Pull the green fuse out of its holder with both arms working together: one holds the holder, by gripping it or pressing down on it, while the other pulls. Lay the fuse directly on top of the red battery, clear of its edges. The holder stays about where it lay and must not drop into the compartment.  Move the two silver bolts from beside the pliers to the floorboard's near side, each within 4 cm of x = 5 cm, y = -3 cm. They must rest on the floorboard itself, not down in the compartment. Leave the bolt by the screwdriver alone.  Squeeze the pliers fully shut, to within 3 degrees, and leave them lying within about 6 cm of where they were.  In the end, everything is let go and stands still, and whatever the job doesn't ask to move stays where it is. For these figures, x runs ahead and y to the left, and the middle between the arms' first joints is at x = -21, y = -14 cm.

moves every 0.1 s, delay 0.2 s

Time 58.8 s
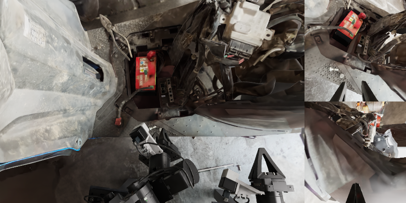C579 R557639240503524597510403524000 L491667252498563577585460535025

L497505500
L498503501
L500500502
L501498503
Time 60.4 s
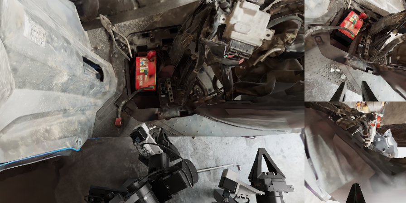C579 R557639240503524597510403524000 L490668252498563578586461534025

hold
hold
hold
hold
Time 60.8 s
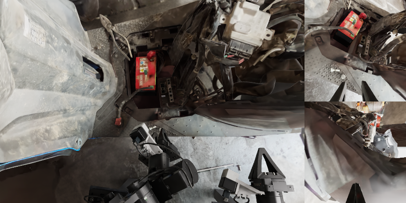C579 R557639240503524597510403524000 L490668252498563578586461534025

hold
hold
hold
hold
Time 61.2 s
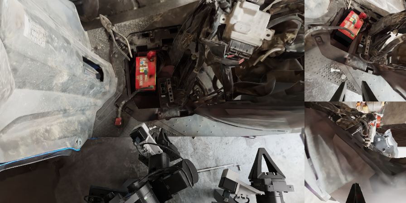C579 R557639240503524597510403524000 L490668252497563578586461534025

done
